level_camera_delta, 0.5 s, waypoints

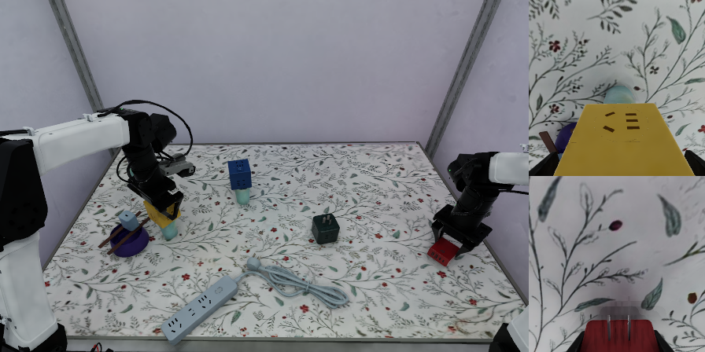R 440 619 446, 0 100 -2, 60 -2 -80, 48. L -267 544 519, 3 100 3, 77 0 -64, 92. Camera 650, -1 65 76, 100 2 0

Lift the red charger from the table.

R460437540513500508485 L499456498499500501501
